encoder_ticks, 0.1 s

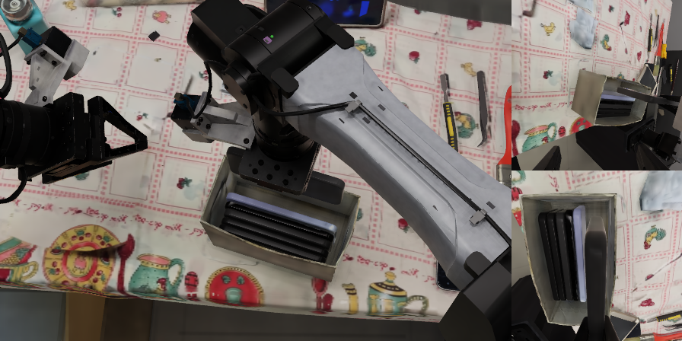R joints 42 109 104 -86 0 -30, 264 5 165, -1 -1 -100, 95 -31 0, 10. L joints 14 86 74 -78 41 10, 275 184 191, 17 -63 -76, 1 -76 64, 60. Camera 2 -2 861, 35 5 -94, 2 -100 -5
2520,3289,3237,1069,2050,1702,10,2204,3025,2895,1160,2516,2157,60

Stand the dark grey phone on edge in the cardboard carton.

2522,3282,3222,1089,2050,1704,0,2204,3025,2895,1160,2516,2156,59
